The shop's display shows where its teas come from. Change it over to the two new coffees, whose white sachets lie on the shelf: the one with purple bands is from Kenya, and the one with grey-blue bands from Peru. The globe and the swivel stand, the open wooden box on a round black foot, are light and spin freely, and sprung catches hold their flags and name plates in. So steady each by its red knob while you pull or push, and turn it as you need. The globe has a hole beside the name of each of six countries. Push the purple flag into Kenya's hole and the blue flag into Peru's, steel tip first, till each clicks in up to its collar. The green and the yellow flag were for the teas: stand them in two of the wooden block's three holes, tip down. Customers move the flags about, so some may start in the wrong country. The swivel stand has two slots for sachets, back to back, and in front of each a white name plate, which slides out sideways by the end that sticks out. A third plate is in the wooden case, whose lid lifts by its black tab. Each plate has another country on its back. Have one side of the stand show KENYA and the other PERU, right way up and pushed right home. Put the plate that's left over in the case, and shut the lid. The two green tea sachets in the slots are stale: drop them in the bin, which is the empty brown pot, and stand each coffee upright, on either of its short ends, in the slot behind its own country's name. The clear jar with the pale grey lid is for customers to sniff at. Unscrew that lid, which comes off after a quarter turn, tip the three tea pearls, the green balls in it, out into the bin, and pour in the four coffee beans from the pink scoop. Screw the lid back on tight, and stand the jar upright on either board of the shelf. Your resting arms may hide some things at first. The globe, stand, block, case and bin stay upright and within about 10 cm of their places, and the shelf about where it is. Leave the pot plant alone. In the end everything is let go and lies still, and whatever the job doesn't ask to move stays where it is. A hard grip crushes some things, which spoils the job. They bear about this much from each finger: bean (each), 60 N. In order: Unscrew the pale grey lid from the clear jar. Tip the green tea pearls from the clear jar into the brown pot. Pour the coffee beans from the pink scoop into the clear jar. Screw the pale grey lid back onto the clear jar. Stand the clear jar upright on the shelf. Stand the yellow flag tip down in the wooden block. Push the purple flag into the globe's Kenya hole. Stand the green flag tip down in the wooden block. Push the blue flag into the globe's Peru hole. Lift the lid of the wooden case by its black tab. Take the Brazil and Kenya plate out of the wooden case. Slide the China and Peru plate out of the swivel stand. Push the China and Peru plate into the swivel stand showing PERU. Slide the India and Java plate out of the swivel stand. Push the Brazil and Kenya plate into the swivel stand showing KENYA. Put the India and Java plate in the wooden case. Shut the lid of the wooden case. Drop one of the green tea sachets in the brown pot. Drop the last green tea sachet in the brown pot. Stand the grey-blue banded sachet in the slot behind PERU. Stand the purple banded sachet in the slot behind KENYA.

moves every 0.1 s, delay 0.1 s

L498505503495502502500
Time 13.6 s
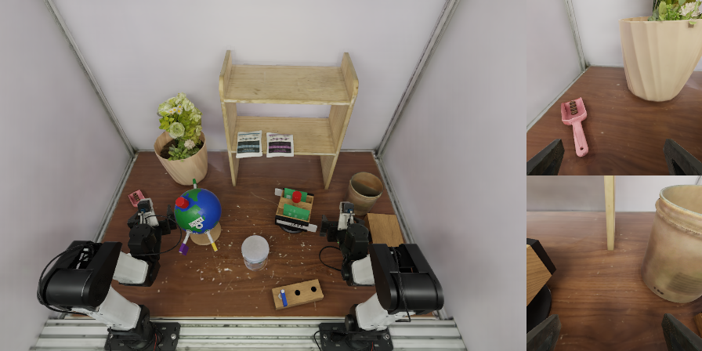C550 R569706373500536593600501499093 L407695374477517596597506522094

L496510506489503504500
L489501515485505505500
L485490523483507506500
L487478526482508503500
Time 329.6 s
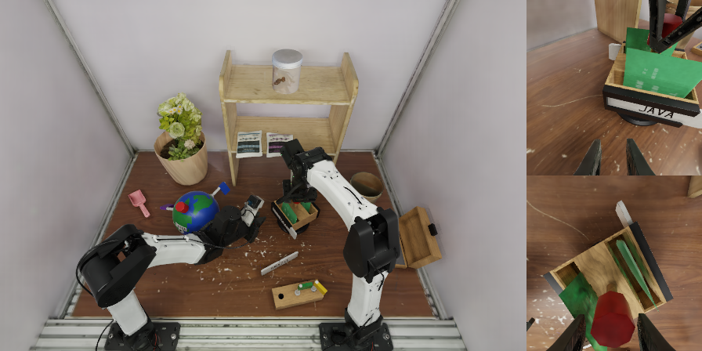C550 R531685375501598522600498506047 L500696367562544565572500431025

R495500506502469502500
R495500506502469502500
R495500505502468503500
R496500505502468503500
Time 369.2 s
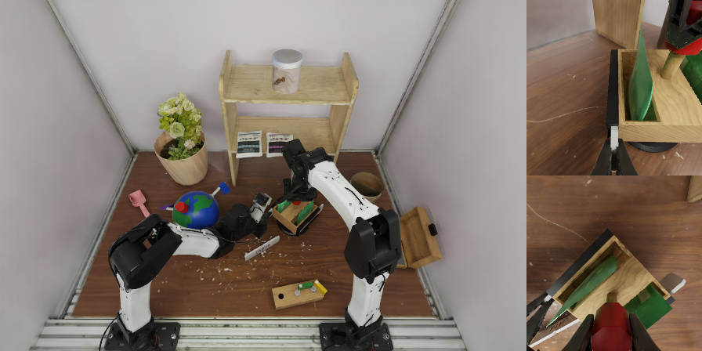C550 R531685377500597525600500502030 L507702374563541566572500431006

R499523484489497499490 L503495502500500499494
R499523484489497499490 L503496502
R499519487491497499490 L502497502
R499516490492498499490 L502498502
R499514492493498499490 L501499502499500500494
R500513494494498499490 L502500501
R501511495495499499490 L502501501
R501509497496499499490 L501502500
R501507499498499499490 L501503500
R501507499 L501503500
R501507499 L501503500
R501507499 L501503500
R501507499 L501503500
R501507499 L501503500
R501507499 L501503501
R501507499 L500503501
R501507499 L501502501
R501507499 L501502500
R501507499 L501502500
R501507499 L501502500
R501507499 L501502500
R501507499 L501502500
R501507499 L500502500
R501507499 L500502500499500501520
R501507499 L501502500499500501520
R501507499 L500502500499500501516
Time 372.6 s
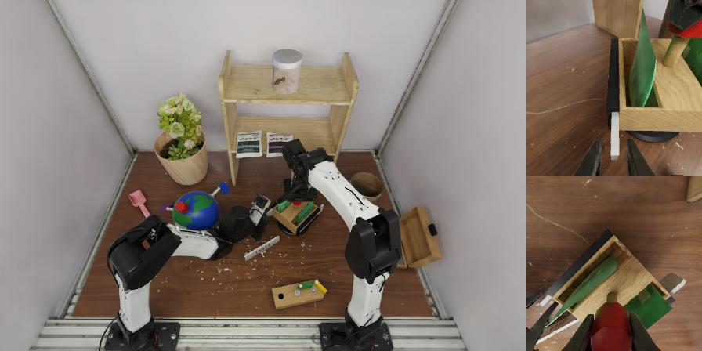C550 R531685376500597525600500501030 L505704371562544565572500430025

R501507500 L485480483
R499504500500495500490 L490489482500501500500
R498501501501491501490 L491499477498502503500
R498501501501487500490 L491500471497504504500
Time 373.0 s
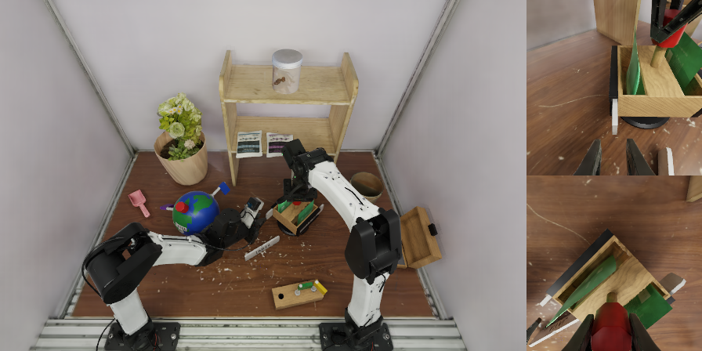C550 R531685376500597525600500502030 L500699366563542565571500430025

R497501503501484501490 L490497468497504504500
R497501503501483501490 L489496467498504503500
R497501504501483501490 L490496466498505503500
R496502504501481502490 L488498461498506504500
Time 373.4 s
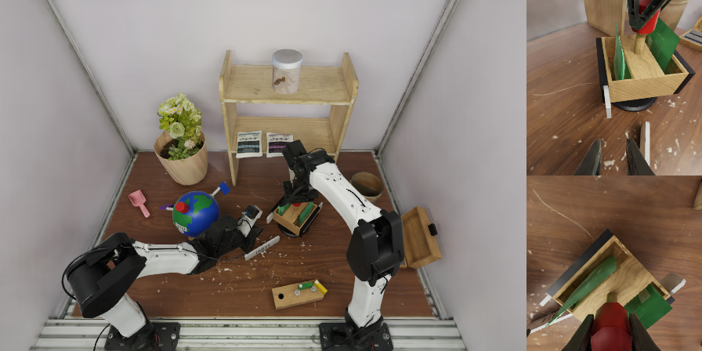C550 R530685375498597524599499515030 L499697357565546561568500427025

R496502505501480502490 L487498457498507504500
R496502505500479503490 L486497453498507504500
R496502505500484503490 L489499467499505503500
R496502505500483503490 L488501468499505503500
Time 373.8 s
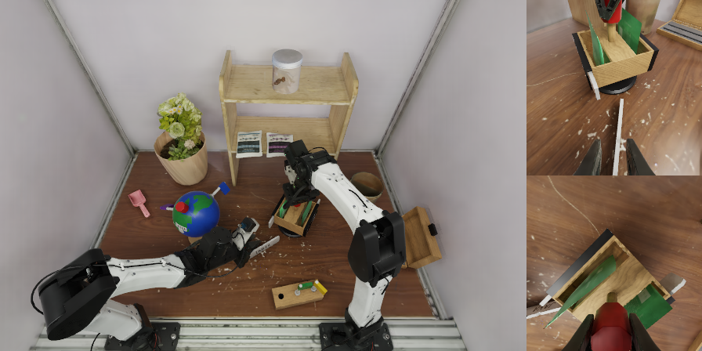C550 R530685375494597523595498531030 L496695343569548554562500421025

R496502504501482503490 L487503465499506503500
R496502504501480503490 L484503457499508503500
R497502504501485503490 L489500468500506501500
R496502504500484503490 L488500470500507501500
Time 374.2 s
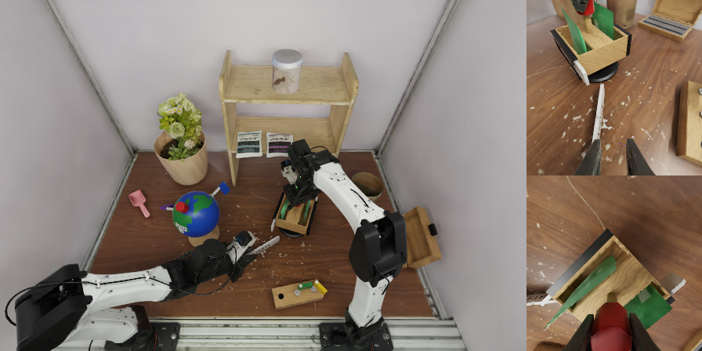C550 R530685375491597522589499545030 L494694332573548549555500417025

R497502504500483503490 L487503466500508501500
R497502504500482503490 L485503458500510501500
R496502504500485503490 L489502467500508501500
R496501505500486503490 L491503473500507501500
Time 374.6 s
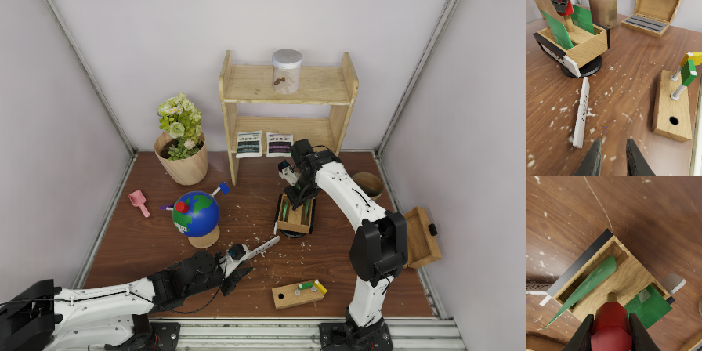C550 R530685374487597520582499557030 L491692322577547543548500412025

R497501505500486503490 L491506476500507501500
R497501505500486503490 L489507475500507501500
R497501506500487503490 L491504477501507500500
R497501506500489503490 L493503481501506500500
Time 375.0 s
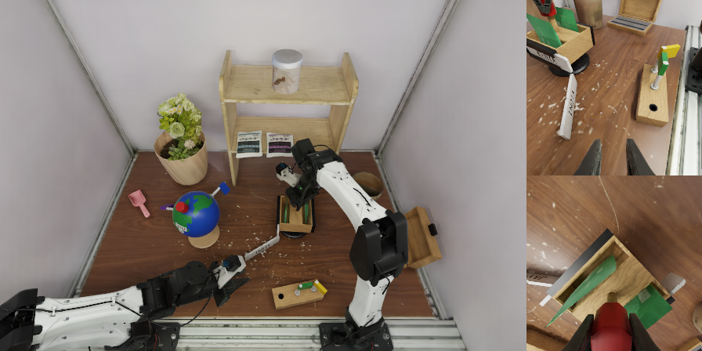C550 R530685374485597518574499567030 L489692314581546537542500409025

R497501506500492503490 L494505486500505501500
R497501506500491503490 L495505488500504501500
R497501506500489503490 L495504489501504500500
R497501506500487503490 L496503487501504499500
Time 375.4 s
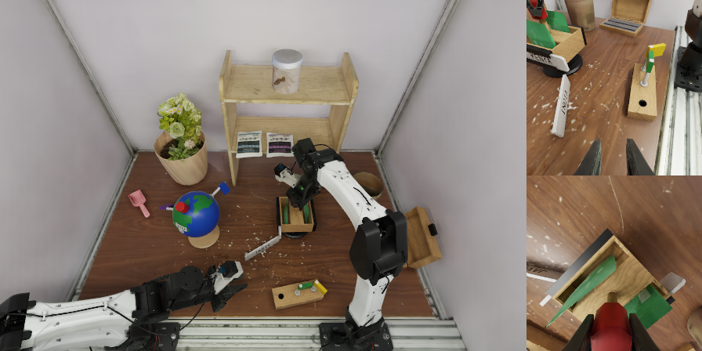C550 R530685374483597516568499573030 L488691311583545534538500408025

R498501506500486503490 L496502488501504499500
R498501506500490503490 L497502492501503500500
R498501507500488503490 L496503496
R498501507500485503490 L496505497
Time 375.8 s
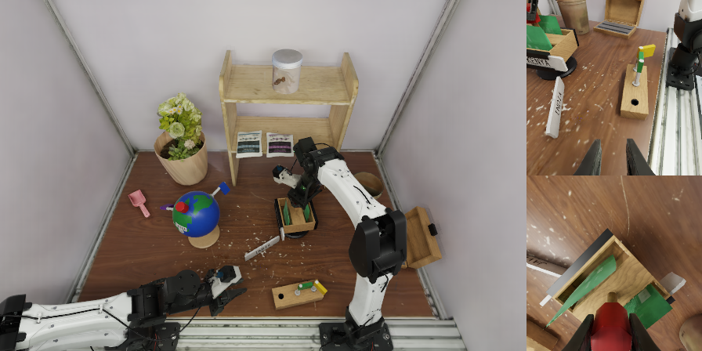C550 R530685374481597514559500581030 L488691308585543532535500406025

R498501508500487503490 L497504497
R499501509501491503490 L497504497
R498501508501495503490 L497504498
R498501508501497503490 L497504498
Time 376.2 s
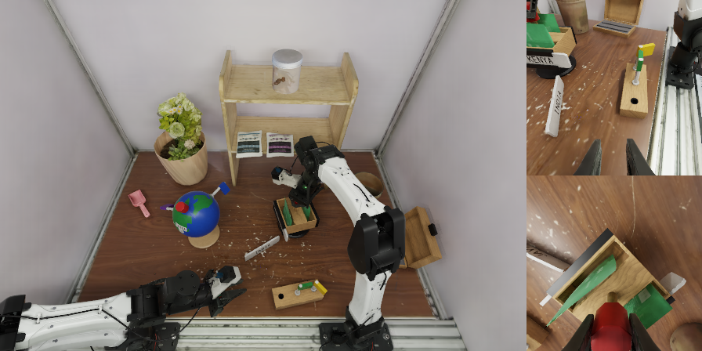C550 R530685374480597512550500587030 L487691307584543532535500406025

R498501508501499503490 L499503499
R498501508501500503490
R498501508500500503490
R498501508501500503490
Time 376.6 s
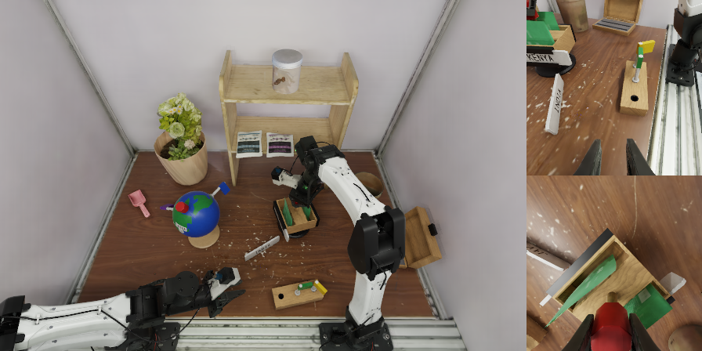C550 R530685374480597511548500588030 L487692307584544531535501406025

R498501507
R497501507501501503490
R497501507501501503490
R497501506501501503490
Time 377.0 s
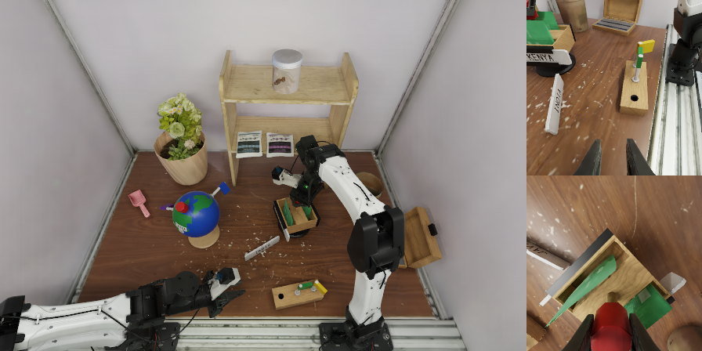C550 R530685374479597511547501588030 L487692307584544531534501406025

R497501506
R496501506
R496501506
R497501506501501503490
R497501506
R496501506
R497501504501500501490
R497501501500500500490
R498501500
R498501499500499500490
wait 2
R499501499500500500518
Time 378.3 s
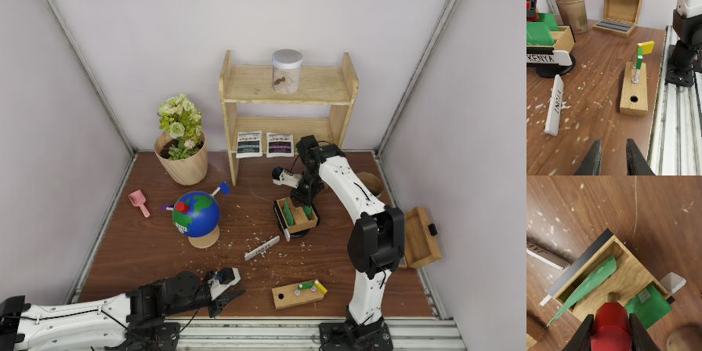C550 R530685374479597510546500589030 L487692307585543531534501406025

R499501499500500500518
R498499501501500501515
R493487510507500504500
R492482513509500505500
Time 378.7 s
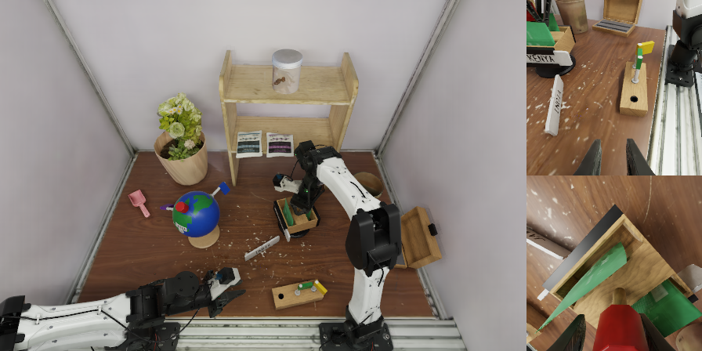C550 R533690371485599502547505588047 L487692307585543531534501406025

R492482513509500505500
R493482512508500505500
R494484509507500504500
R499482500503500503500
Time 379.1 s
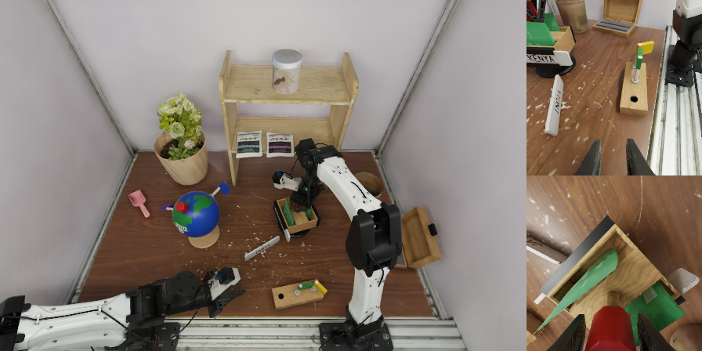C550 R532688373483598507547502588047 L487692307585543531534501406025

R504481493499500501500
R506472491499498500500
R506465490499496499500
R500472491501493498500
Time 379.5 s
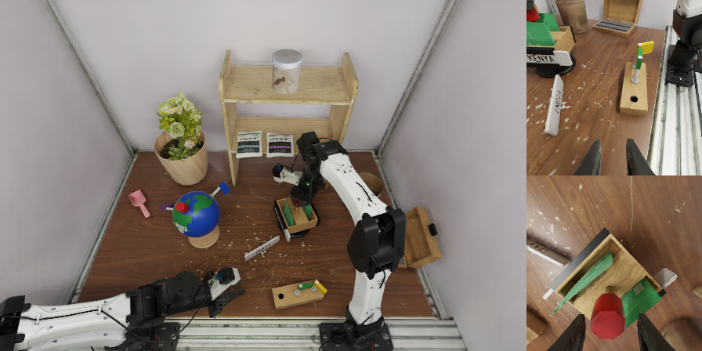C550 R531680375481597512546498589047 L487692307585543531534501406025

R495485491501490497500
R491499491501488496500
R488503494502486495500
R481502495504482494500
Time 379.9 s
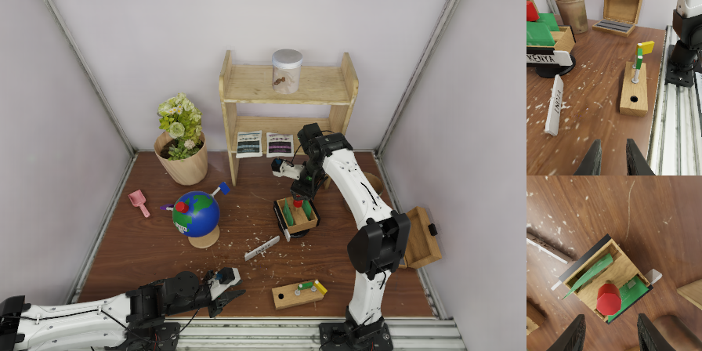C550 R529672374479597516540494592047 L487692307585543531534501406025

R477502495506479493500
R474508492506476492500
R473514491505475492500
R475525487502475491493
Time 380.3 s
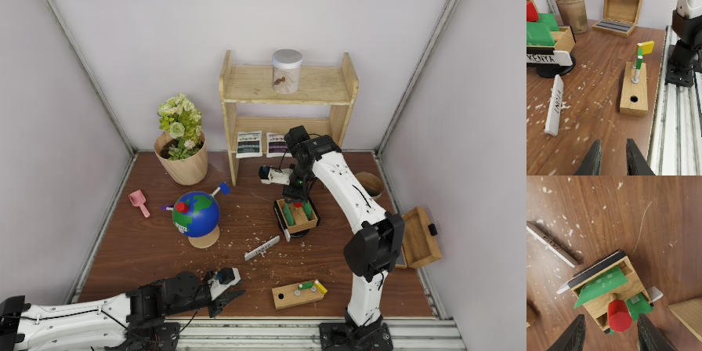C550 R521672371479596516519488597047 L487692307585543531534501406025

R478533483500475489493
R481540480498476488495
R484542479497477488500
R490536485497483490500
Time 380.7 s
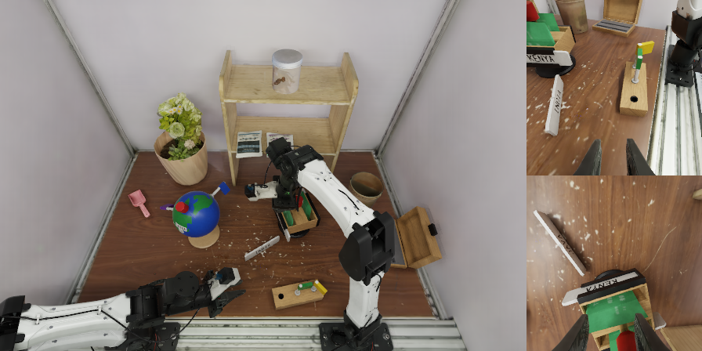C550 R512680365482598512494487599041 L487692307585543531534501406025

R492538484497483489500
R492542482497483489500
R494542482496484489500
R492543479496483489500
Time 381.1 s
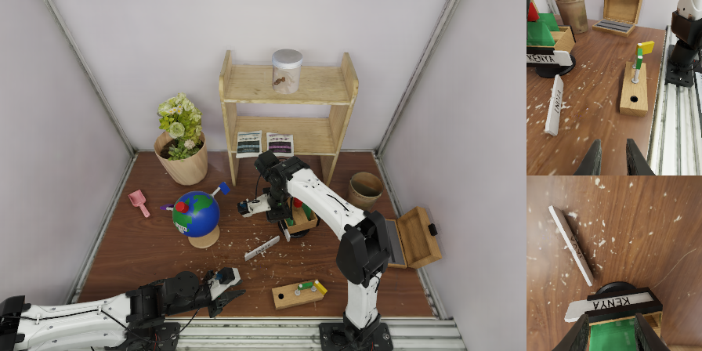C550 R507688360486599508477489597041 L487692307585543531534501406025

R492542481497483489500
R493542481496484489500
R495540482496485490500
R498537486496488490500
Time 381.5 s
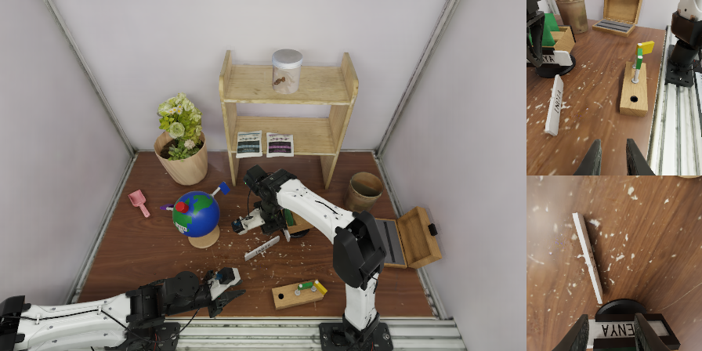C550 R503695354490599505461491592041 L487692307585543531534501406025

R500535486496490491500
R501532487496491491500
R502530488496492491500
R504527490496494492500
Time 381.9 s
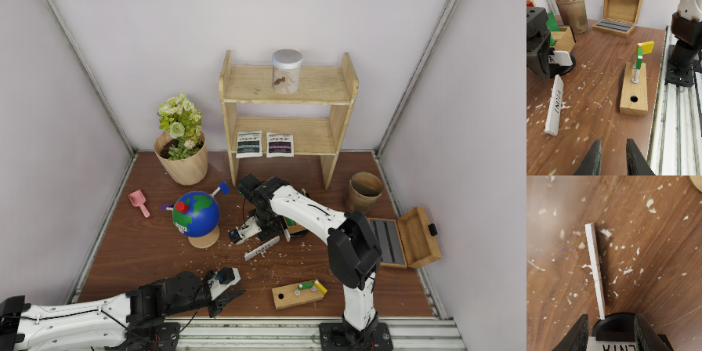C550 R501700350493600504453493588041 L487692307585543531534501406025

R506526491496495492500
R508527490496496491500
R507527489495496491500
R507528488495496491500
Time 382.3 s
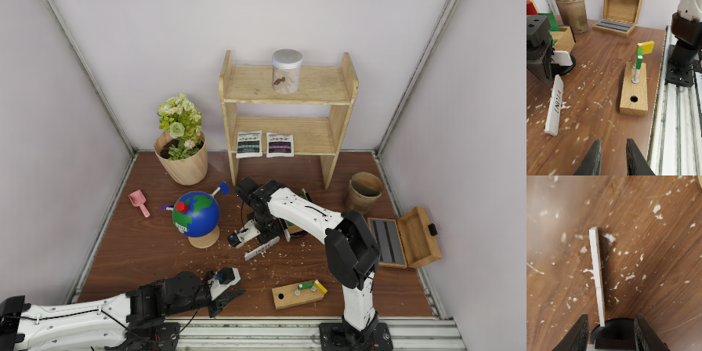C550 R500702349493600504450493586041 L487692307585543531534501406025

R508526489495497491500
R509524490495497491500
R509521492496498492500
R509520493496498492500
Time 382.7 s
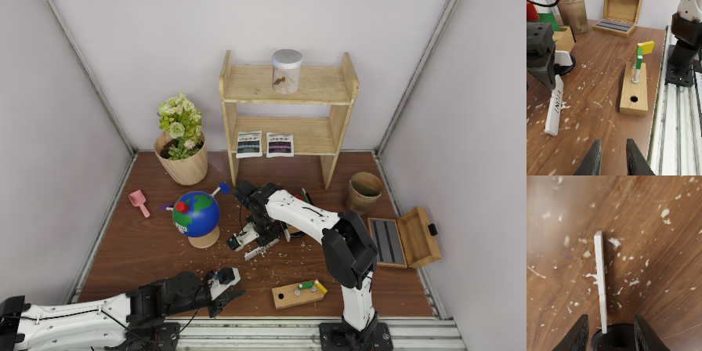C550 R499704348495600503448495586041 L487692307585543531534501406025

R509519493496498492500
R509519493496498492500
R509517493496498493500
R508510494497499495500
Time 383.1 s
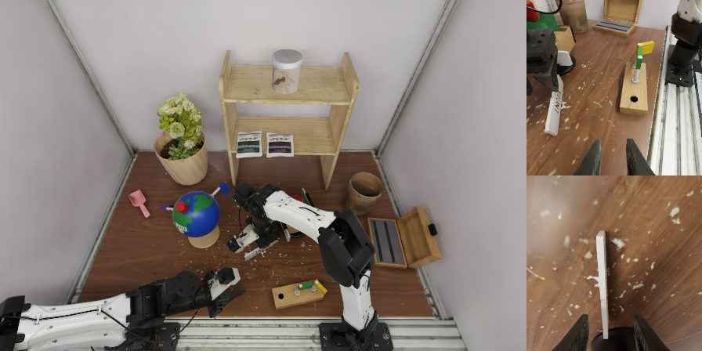C550 R500707348498600501447498585041 L487692307585543531534501406025

R505503496
R502500498
R501500498
hold
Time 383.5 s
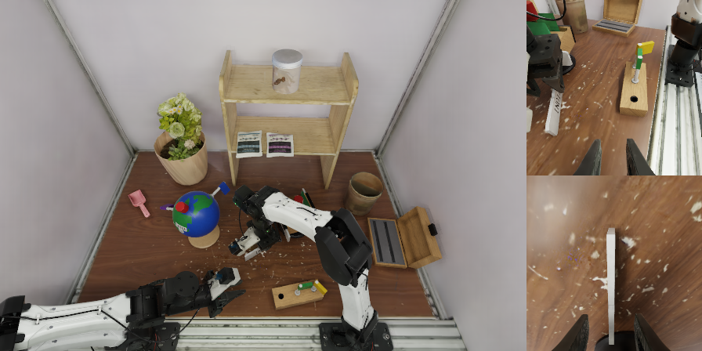C550 R501709347501600499447501585041 L487692307585543531534501406025

hold
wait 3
R497504501501500501500
R495509503501500502500
R495517502
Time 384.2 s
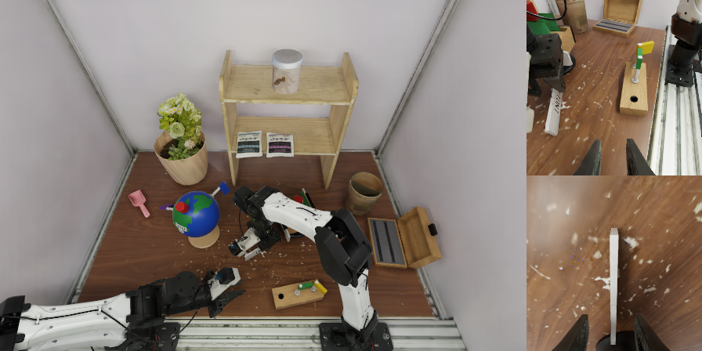C550 R502709346502600499447502585041 L487692307585543531534501406025

R494523503
R496521501
R496517501501500502500
R496509503
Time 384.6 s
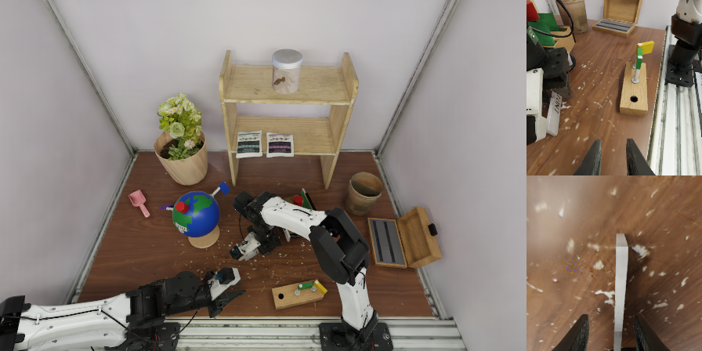C550 R502716345503600498446504584041 L487692307585543531534501406025

R495504504502500503500
R495502504
R496502503
R496501503
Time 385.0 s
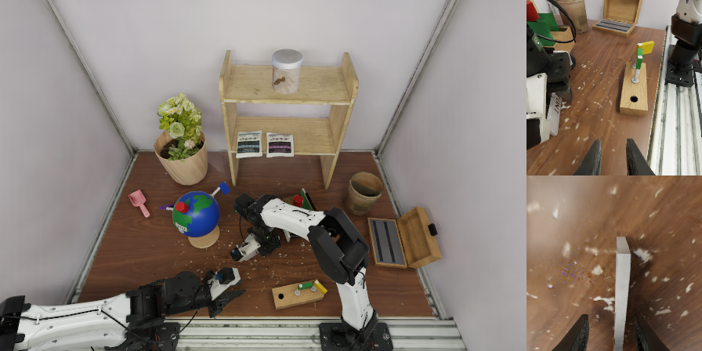C550 R502717345503600498446503584041 L487692307585543531534501406025

R497501502
R497500502
R498500501
R498499501500500501460
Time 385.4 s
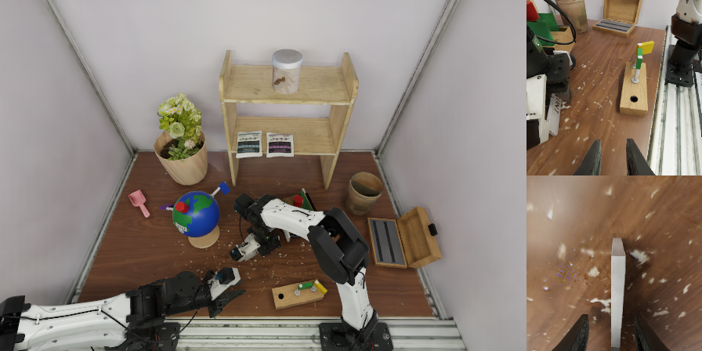C550 R501718346502600499446501584041 L487692307585543531534501406025

R499499500500500501460
R499499500499500500481
R499499500499500500495
R499499499499500500494
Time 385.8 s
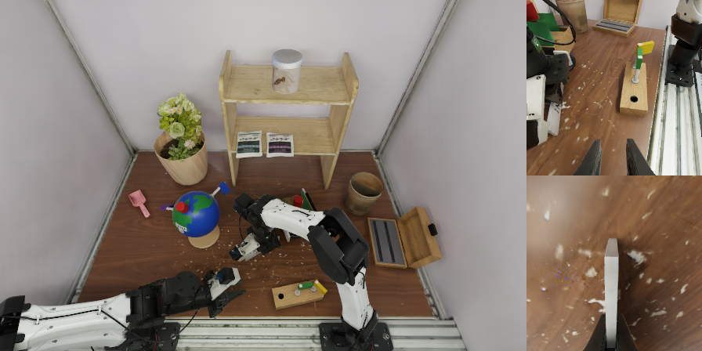C550 R501718346501600500446501584006 L487692307585543531534501406025

R500499500499500500494
R501494498
R503490496498500499494
R503481497
R502473499
R499472501501501501494
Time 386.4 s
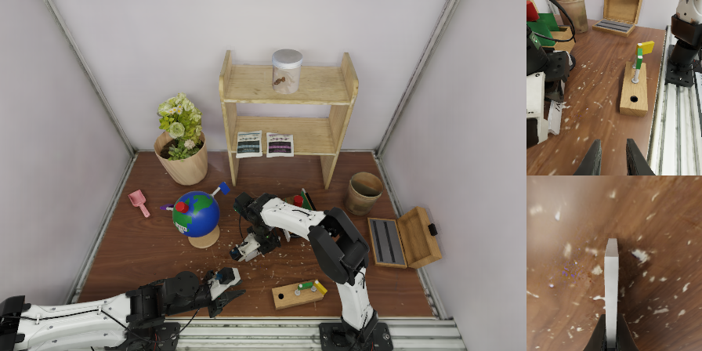C550 R501716345502600498446503584006 L487692307585543531534501406025

R499475502
R501482500
R501485500
R501488500
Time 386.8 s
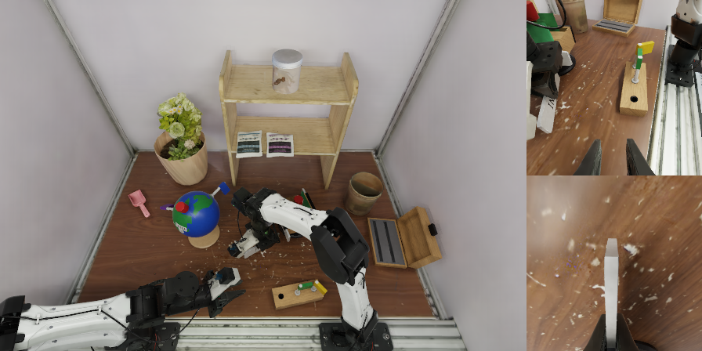C550 R501712346502600498446503584006 L487692307585543531534501406025

R501489500
R500489501
R500489501
R500489502502501502494
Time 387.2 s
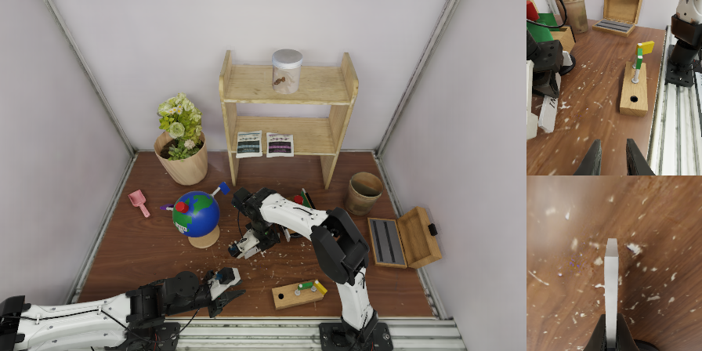C550 R501711345503600497446504584006 L487692307585543531534501406025

R499490502502500502494
R499493502
R500498501
hold
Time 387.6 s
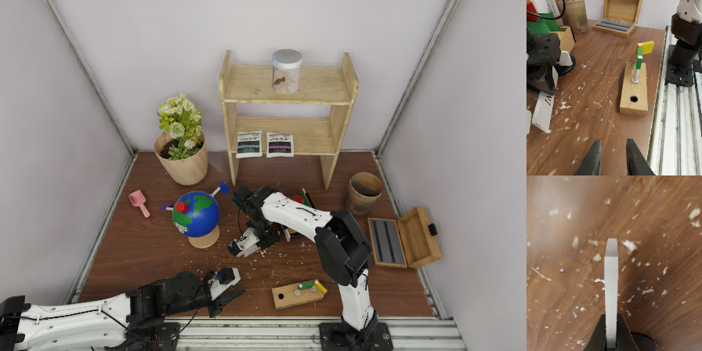C550 R501708346501600499446501584006 L487692307585543531534501406025

R501502500
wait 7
R501499495498505499494
R503497490496509499494
R504491482493516498494
R504485476491522498494
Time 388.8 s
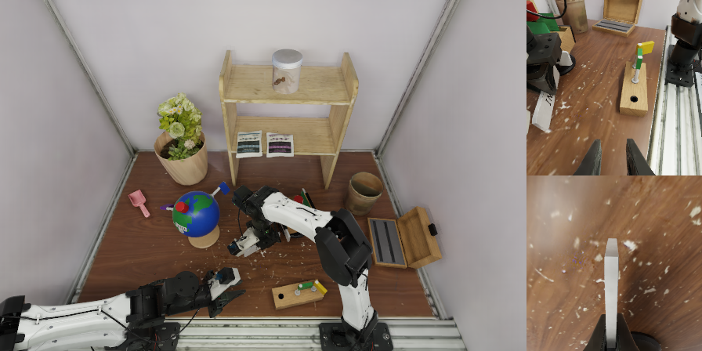C550 R501708345501600497450503586006 L487692307585543531534501406025

R505479474490525498494
R506474475491527498494
R511472477490527497494
R516472477490526496494
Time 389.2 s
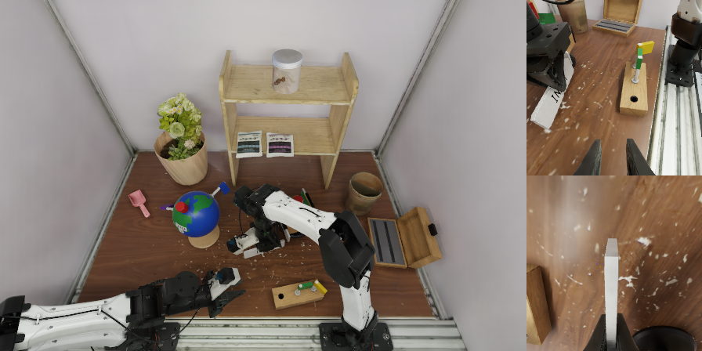C550 R503704339502599488470512595006 L487692307585543531534501406025

R524473481489526495494
R531474483489526495494
R538474490490526495494
R542475492490525495494
